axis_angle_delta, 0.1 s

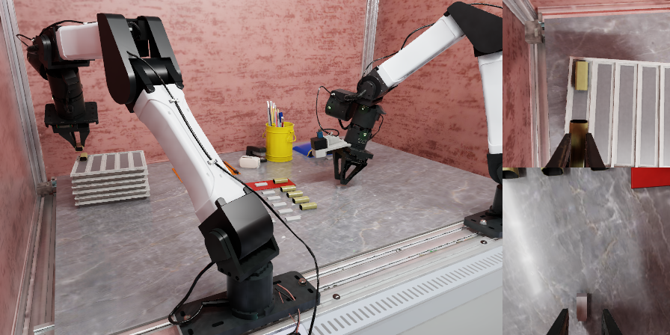R 317 -122 29, 10 26 -96, 97 -24 3, 31. L 530 485 147, 49 -4 -87, -9 -100 0, 15. Camera -370 485 360, 85 -42 -32, -44 -90 0

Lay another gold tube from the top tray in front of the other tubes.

right position: -0.3 0.2 -1.4; rotation: -0.32 0.95 0.05 2.2; gripper: 3.1
left position: -0.4 -0.2 0.7; rotation: -0.45 -0.15 -0.88 0.6; gripper: 0.9
